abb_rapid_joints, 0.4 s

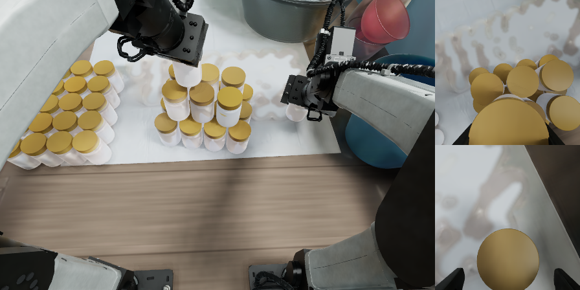R joints -8 97 63 -22 8 11, 417 -262 95, 53 -22 -82, -37 -93 0, 81. L joints -19 96 101 -61 1 1, 399 39 265, 53 -20 -83, -35 -94 0, 55. Camera 50 -3 550, 46 -4 -89, -4 -100 2
T_ROB_R: MoveAbsJ [-8.1,97.3,63.2,-21.9,8.0,11.4], vmax, fine, tool0;
T_ROB_R: g_MoveTo 81.3;
T_ROB_L: MoveAbsJ [-19.3,95.7,101.1,-60.8,0.6,1.1], vmax, fine, tool0;
T_ROB_L: g_MoveTo 55.3;

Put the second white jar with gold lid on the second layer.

T_ROB_R: MoveAbsJ [-8.7,101.3,63.0,-17.3,7.2,10.3], vmax, fine, tool0;
T_ROB_R: g_MoveTo 82.1;
T_ROB_L: MoveAbsJ [-19.2,96.5,98.8,-57.4,0.8,1.2], vmax, fine, tool0;
T_ROB_L: g_MoveTo 41.7;
